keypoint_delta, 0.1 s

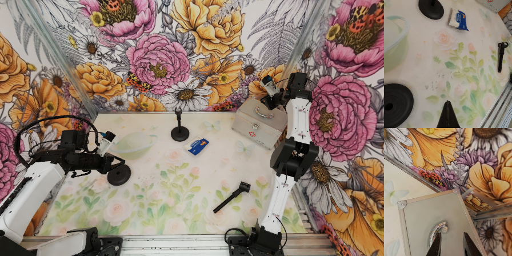R 370 545 661, -23 62 75, 84 -26 48, 29. L -285 605 335, 62 70 37, 76 -39 -52, 0. Camera 797, 0 76 65, 100 0 0

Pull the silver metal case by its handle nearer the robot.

R499524496492511480485523479 L500500500
